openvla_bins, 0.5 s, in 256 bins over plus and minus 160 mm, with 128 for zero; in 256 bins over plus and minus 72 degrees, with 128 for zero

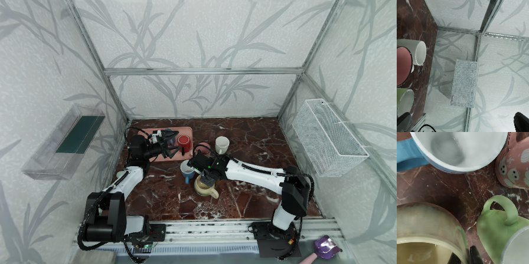R 48 219 820, -9 33 94, 46 -82 33, 7. L -104 41 791, 85 -36 39, -1 -75 -66, 96. Camera 889, 0 -64 -77

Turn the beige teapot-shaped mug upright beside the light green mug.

130 146 148 128 128 128 0 128 128 128 128 128 128 255
